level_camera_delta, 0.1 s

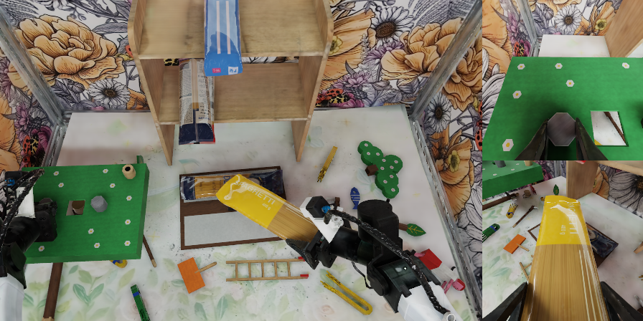R 136 744 291, -71 50 49, 58 2 81, 81. L -419 723 329, -4 61 79, 100 0 5, 28. Camera 926, 1 85 53, 100 -1 0

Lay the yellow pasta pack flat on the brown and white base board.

R480498502513469507489 L500500500500500500472
